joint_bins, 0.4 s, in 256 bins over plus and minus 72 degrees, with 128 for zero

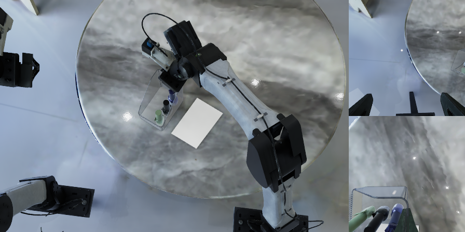R joints 38 120 104 -48 -12 -23, 375 32 130, 19 42 -89, 90 -43 -1, 2. L joints 13 76 99 -85 7 12, 272 349 326, 48 -2 -88, -2 -100 0, 92. Camera 9 -34 957, 29 3 -96, 12 -99 0

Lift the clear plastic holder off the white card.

130 134 132 129 130 133 0 128 128 128 128 128 128 255
